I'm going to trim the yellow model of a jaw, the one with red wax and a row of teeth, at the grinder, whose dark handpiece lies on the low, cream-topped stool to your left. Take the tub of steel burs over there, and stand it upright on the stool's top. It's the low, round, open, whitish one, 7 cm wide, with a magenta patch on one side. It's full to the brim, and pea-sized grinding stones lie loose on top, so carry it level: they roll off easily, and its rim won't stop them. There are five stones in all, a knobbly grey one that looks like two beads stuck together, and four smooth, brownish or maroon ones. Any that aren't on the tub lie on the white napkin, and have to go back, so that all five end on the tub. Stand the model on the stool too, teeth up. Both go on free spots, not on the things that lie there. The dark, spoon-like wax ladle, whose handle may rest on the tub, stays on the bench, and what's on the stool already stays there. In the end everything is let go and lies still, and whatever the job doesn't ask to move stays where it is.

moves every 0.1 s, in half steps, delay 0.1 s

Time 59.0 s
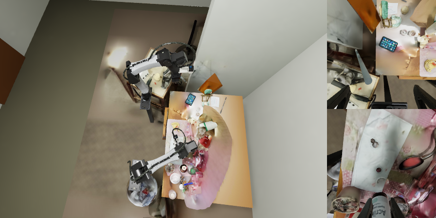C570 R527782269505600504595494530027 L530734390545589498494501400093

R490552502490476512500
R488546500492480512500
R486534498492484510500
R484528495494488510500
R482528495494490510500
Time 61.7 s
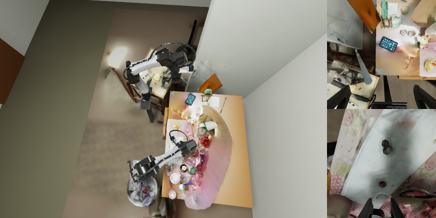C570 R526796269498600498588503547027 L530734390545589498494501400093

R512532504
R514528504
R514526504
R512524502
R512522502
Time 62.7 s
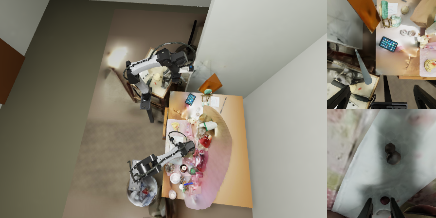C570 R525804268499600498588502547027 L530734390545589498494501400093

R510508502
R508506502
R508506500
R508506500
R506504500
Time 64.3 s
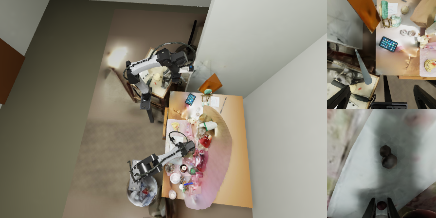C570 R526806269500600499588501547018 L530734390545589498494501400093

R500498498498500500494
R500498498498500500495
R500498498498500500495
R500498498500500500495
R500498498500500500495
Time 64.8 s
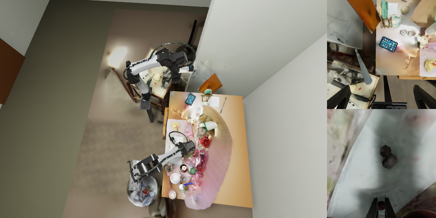C570 R526806269500600499588501547012 L530734390545589498494501400093

R500482498500500500507
R500468498
R490438486
R483414473
R466414453500498494500
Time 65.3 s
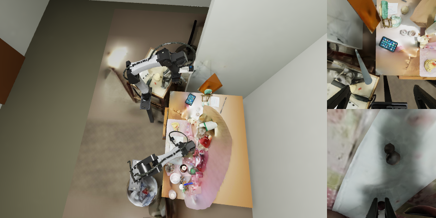C570 R525804268497600498588504547012 L530734390545589498494501400093

R458420441500496492500
R456446444500494494500
R450472444496494498500
R456486450496492498500
R460486455496494496500
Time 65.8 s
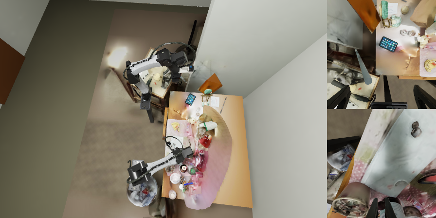C570 R517792258498600497588503547012 L530734390545589498494501400093

R469482461498494494500
R477482469500494494500
R481486473500496494500
R483490477500496494500
R485490481500496494500
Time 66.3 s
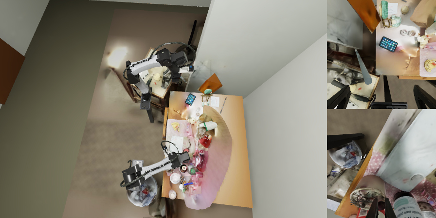C570 R512791251498600496587503548012 L530734390545589498494501400093

R487490484500496494500
R487490482500496494500
R485490481498498494500
R488490486
R492490492
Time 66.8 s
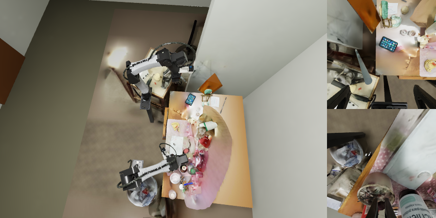C570 R510790248499600496587503549012 L530734390545589498494501400093

R494492494
R496494494
R496494496
R496494496
R498494496
R500496498
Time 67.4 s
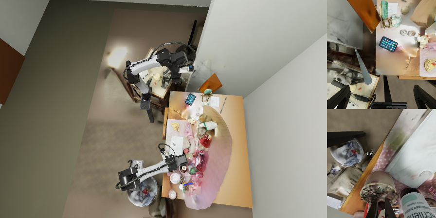C570 R509790248500600495587502550012 L530734390545589498494501400093

hold
hold
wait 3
R498508496
R494516492
R494514492
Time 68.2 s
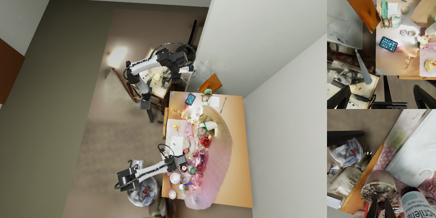C570 R508790247501600495587502550012 L530734390545589498494501400093

R498512494
R500510496
R498514494
R498514494
R502514498
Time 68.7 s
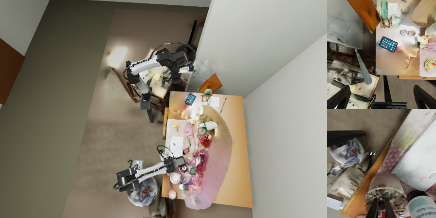C570 R506793245500600495587502550012 L530734390545589498494501400093

R504514500
R506510502
R504508500
R504504502
hold
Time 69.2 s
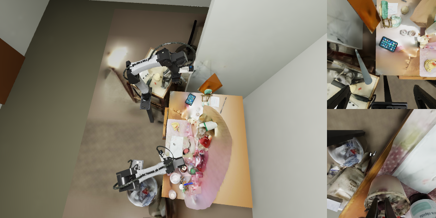C570 R507795245501600495587501550012 L530734390545589498494501400093

hold
R502502500500500502514
R500502500500500502508
hold
hold
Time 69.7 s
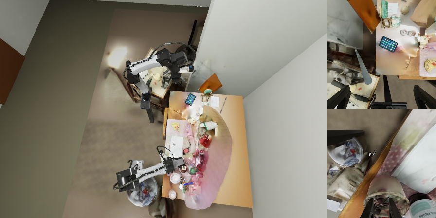C570 R507795245502600495587501550022 L530734390545589498494501400093

hold
hold
hold
hold
hold
hold
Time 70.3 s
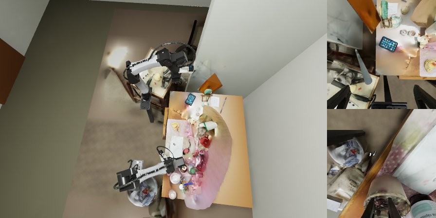C570 R507796245501600495587502550020 L530734390545589498494501400093

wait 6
R500486502
R500476500
R498460500
R496452500
R496454508500498500500
R495458516500496500500
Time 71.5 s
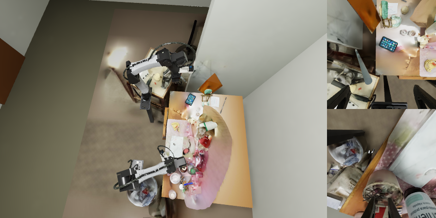C570 R508791245501600495587501550020 L530734390545589498494501400093

R503476540498490500500
R510490564498484498500
R508502552498488500500
R512512552496490500500
R522512561496490496500
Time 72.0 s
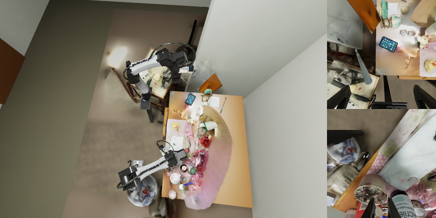C570 R510787254502600495581501558020 L530734390545589498494501400093

R529510573496488494500
R533514581496486492504
R535516579496488492500
R533518577496488492500
R524512551498494492500
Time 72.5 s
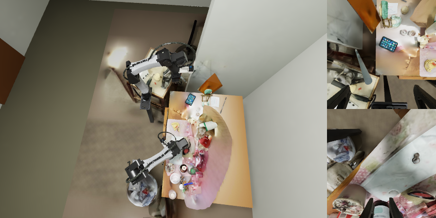C570 R514790268502600493574503567024 L530734390545589498494501400093

R521512543498494492500
R519510539498496494500
R523514543498494494500
R517516541498494494500
R513512532498496494500
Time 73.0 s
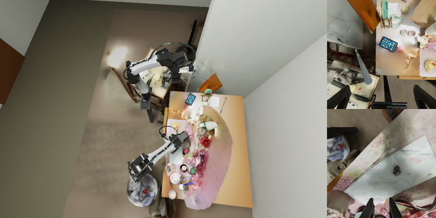C570 R518793277504600492570503571024 L530734390545589498494501400093

R513508526500496494500
R511504520
R509506518
R509508520498498496500
R511510524
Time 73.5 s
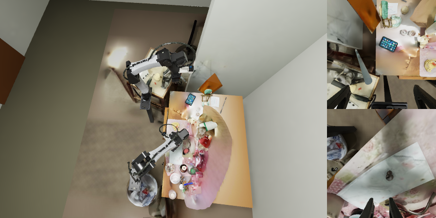C570 R519794280505600492568502573024 L530734390545589498494501400093

R509510524498496496500
R505508516
R504504510
R506502508
R506502508
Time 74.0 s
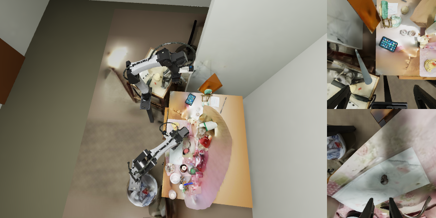C570 R520795283505599491567503574024 L530734390545589498494501400093

R506502508
R504504508
R504504506
R502502504
hold
hold
